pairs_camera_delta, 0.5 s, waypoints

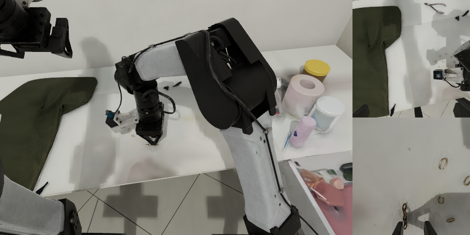R -64 59 682, 3 70 72, 3 -72 69, 24. L -258 -127 468, 2 25 97, 100 1 -2, 94. Camera 560, -1 -68 -73

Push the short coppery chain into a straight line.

R: position x=-3 y=+2 z=-4 rotation rx=+0.4 ry=-0.6 rz=+0.8 | L: position x=+0 y=+0 z=+0 grip=+1
